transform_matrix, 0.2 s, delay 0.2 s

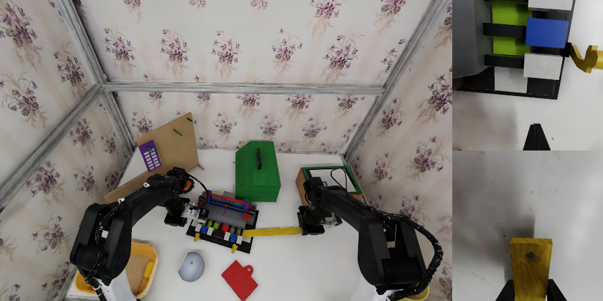R 324 -261 30, -1 9 -100, -100 -10 0, 25. L 323 201 58, -1 -15 -99, -99 14 -1, 0. Camera -55 17 851, 69 4 -72, 5 -100 -1
right matrix: 0.099 -0.995 -0.010 0.324 -0.991 -0.100 0.087 -0.261 -0.088 0.002 -0.996 0.030; gripper: 0.025
left matrix: -0.141 -0.990 -0.011 0.323 -0.978 0.141 -0.153 0.201 0.153 -0.010 -0.988 0.058; gripper: 0.000

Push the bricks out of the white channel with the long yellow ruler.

right matrix: 0.075 -0.997 -0.025 0.320 -0.997 -0.076 0.034 -0.356 -0.036 0.022 -0.999 0.029; gripper: 0.000
left matrix: -0.173 -0.985 -0.013 0.323 -0.980 0.173 -0.098 0.212 0.099 -0.004 -0.995 0.023
